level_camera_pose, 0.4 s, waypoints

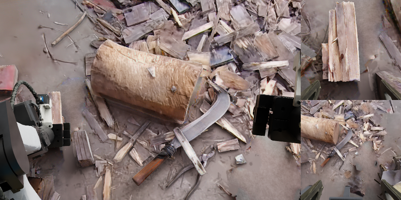R 230 503 199, 5 87 48, 99 1 -12, 93. L -297 900 302, -7 89 44, 100 5 7, 93. Camera 990, 0 91 41, 100 0 0
R558626300505587548599501488093 L426725326493589544600505507093

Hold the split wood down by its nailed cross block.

L422728330489586550599508508093
